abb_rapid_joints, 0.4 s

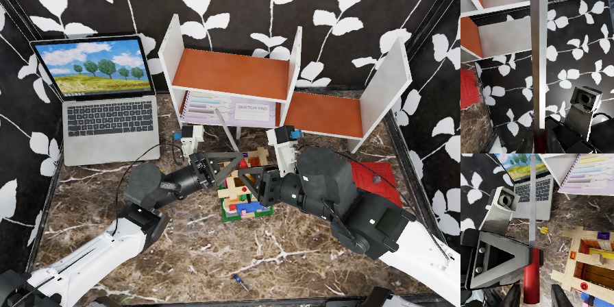R joints 46 71 64 -21 -5 39, 269 -8 296, 56 69 -46, 39 -71 -58, 30. L joints -30 81 39 51 39 -86, 298 13 304, 36 -92 14, -20 6 98, 12. Camera 22 40 818, 49 -2 -87, -3 -100 1
T_ROB_R: MoveAbsJ [45.7,70.6,64.4,-20.9,-5.1,38.6], vmax, fine, tool0;
T_ROB_R: g_MoveTo 30.3;
T_ROB_L: MoveAbsJ [-30.5,81.2,39.1,51.2,38.7,-85.7], vmax, fine, tool0;
T_ROB_L: g_MoveTo 12.3;

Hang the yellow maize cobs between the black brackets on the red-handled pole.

T_ROB_R: MoveAbsJ [45.6,70.3,64.9,-19.7,-5.0,38.2], vmax, fine, tool0;
T_ROB_R: g_MoveTo 31.2;
T_ROB_L: g_MoveTo 0.0;
